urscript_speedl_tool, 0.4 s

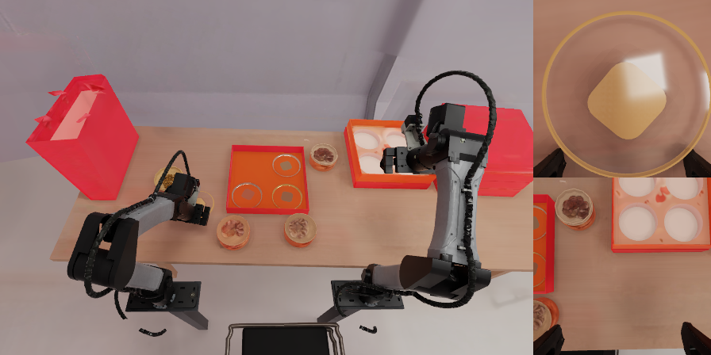R 382 601 455, 2 88 48, 100 -2 -1, 93. L -233 895 439, 5 94 33, 99 0 -17, 93. Camera 909, 2 83 56, 100 -3 0

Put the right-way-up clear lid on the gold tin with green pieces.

speedl(in_tool([0.000, 0.000, 0.000, 0.00, 0.00, 0.00]), a=5) # right
rq_move(0) # right
speedl(in_tool([0.001, -0.001, 0.001, 0.00, 0.00, 0.03]), a=5) # left
rq_move(0) # left
